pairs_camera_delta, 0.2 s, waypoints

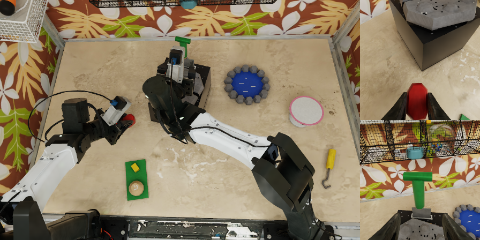R 3 -165 749, 21 -83 51, 98 18 -10, 58. L -172 -1 831, 59 -25 77, 67 68 -29, 30. Camera 866, -5 -40 -91

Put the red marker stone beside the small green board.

R: position x=-7 y=-5 z=+7 rotation rx=+0.0 ry=+1.5 rz=+1.0 grip=-1 | L: position x=+5 y=+32 z=+34 rotation rx=+3.7 ry=+3.9 rz=+2.4 grip=-30
